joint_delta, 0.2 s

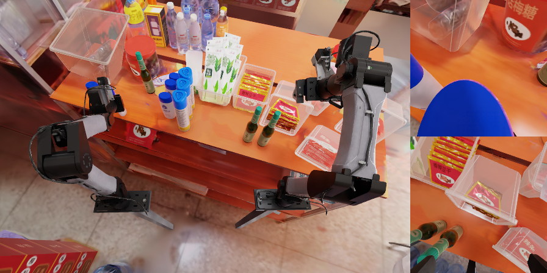R joints -13 75 98 -83 -6 -13, 274 -350 306, 49 1 -87, 3 -100 0, 92. L joints 8 89 40 16 -2 -1, 420 382 99, 82 15 -55, 18 -98 -1, 38. Camera -158 -9 859, 45 -1 -89, -1 -100 0

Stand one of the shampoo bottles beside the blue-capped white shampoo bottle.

L496511490549505493495
